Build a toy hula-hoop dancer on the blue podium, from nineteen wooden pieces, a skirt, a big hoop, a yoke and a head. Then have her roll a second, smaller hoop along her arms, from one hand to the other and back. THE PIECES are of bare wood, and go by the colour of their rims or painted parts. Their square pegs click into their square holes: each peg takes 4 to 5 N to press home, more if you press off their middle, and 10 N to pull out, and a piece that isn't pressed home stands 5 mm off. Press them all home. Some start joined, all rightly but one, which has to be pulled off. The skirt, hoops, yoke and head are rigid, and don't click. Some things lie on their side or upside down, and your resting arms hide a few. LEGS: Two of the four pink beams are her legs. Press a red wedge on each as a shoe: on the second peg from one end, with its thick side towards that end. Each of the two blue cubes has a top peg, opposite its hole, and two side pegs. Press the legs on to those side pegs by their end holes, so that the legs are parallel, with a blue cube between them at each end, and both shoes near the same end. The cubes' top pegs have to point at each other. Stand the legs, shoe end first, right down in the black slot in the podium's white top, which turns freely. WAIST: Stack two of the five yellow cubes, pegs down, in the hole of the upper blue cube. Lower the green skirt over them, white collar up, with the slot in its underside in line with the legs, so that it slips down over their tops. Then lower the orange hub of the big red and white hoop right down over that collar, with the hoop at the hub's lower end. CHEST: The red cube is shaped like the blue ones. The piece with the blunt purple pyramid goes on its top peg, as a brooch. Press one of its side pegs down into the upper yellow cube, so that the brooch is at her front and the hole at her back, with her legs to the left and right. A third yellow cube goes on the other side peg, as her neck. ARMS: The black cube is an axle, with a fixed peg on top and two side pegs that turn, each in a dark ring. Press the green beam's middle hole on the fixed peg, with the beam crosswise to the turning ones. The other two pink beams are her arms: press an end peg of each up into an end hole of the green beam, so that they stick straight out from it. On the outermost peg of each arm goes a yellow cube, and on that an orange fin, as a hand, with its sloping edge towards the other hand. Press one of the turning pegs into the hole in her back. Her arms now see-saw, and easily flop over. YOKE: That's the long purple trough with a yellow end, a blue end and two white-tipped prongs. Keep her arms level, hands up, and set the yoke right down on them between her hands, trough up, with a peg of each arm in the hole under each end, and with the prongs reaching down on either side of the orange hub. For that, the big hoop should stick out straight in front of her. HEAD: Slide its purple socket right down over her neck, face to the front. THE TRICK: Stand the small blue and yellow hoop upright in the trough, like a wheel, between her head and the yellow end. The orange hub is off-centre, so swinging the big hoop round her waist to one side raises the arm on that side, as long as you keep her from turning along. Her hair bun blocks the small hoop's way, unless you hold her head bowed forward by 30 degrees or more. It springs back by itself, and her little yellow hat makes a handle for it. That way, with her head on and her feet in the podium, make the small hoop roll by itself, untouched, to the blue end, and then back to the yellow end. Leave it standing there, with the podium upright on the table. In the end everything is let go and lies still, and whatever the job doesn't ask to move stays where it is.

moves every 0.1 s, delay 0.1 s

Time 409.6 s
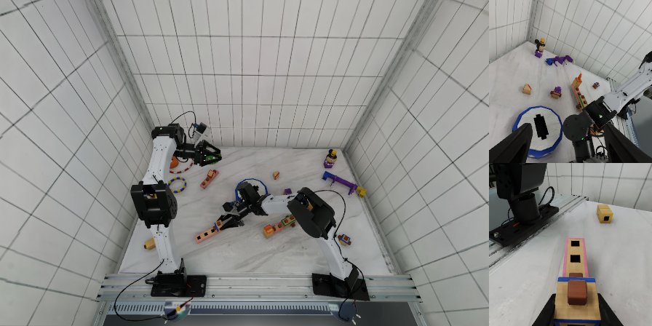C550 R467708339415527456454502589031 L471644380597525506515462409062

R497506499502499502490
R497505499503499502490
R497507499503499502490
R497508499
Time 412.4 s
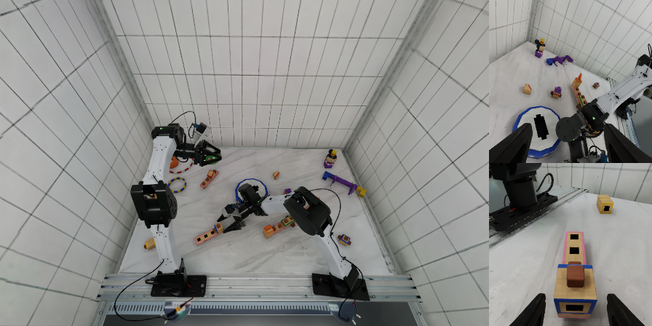C550 R470714341415529457454499589060 L471644380597525506515462409062

R533451506495508495512
R535447502494511493500
R538452501491515489500
R540459503489518485500
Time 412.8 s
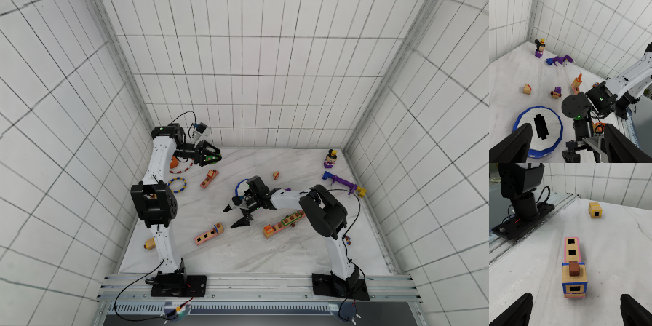C550 R478701344412530462461501592078 L471644380597525506515462409062

R543468503487521483500
R545473503486523482500
R548479502484524481500
R548481502484524482500
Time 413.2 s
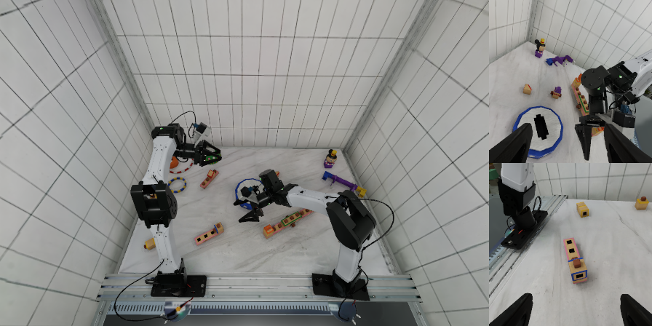C550 R487689345411537474476509597078 L471644380597525506515462409062

R548485501484525482500
R549488499483525482500
R550491497483525483500
R551492497483525483500
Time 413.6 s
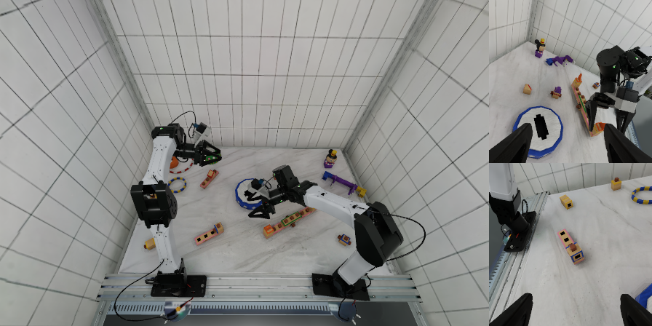C550 R501680347413548491502521598078 L471644380597525506515462409062

R552495495483525484500
R551496494482525484500
R551498493482526485500
R552499492482526485500
